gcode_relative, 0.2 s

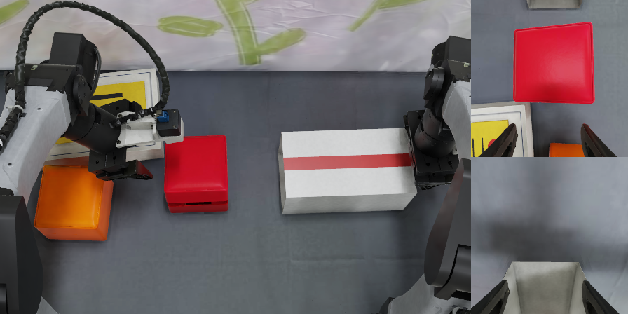R 284 -318 72, -2 -8 -100, -100 0 2, 74. L 299 116 113, 0 -50 -87, -100 2 -1, 65. Camera -61 -6 954, 39 -2 -92, -4 -100 0

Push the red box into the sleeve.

T1 G91 G1 X0.0 Y0.0 Z0.0 A0.1 B-0.1 C0.0 S74.6
T2 G91 G1 X0.1 Y0.1 Z0.5 A0.0 B0.0 C0.0 S64.9
